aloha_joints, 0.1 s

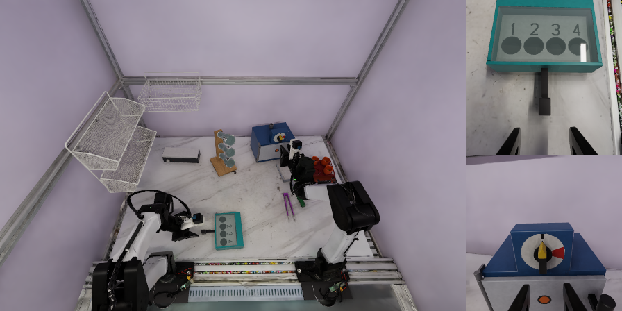R joints 10 103 44 59 -2 1, 491 -206 190, 98 21 0, 21 -98 -1, 31. L joints 4 62 31 -59 40 90, 144 204 63, 4 -64 -76, -100 -7 0, 42. Camera -120 54 882, 63 -1 -78, -1 -100 1
[0.073, 1.074, 0.533, -1.033, 0.703, 1.572, 0.46, 0.168, 1.800, 0.774, 1.032, -0.033, 0.020, 0.34]

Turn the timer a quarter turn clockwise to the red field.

[0.073, 1.074, 0.533, -1.033, 0.703, 1.572, 0.46, 0.170, 1.824, 0.810, 1.013, -0.031, 0.018, 0.35]
